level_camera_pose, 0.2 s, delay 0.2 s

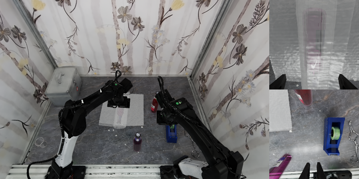R 166 696 347, 1 97 24, 100 0 -5, 14. L -92 782 498, -2 98 19, 100 2 -4, 91. Camera 883, 1 77 63, 100 -1 0
R542674337501597524600500495014 L477696375498598519600502496091

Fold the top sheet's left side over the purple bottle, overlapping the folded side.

L478706377501598521600500495094
